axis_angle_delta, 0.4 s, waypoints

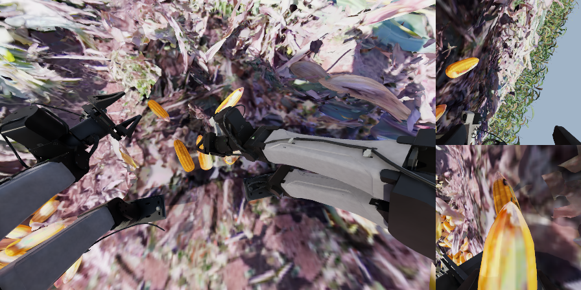R 174 -20 206, 15 65 -75, -13 -74 -66, 45. L 305 178 325, 63 -76 -19, 44 13 89, 78. Camera 48 -14 715, 24 -11 -96, -18 -98 7

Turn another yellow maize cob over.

right position: 5.6 1.7 3.9; rotation: 0.95 0.09 -0.30 17.8; gripper: 3.4
left position: -1.9 -4.2 -0.4; rotation: -0.09 0.28 -0.96 6.9; gripper: 7.9
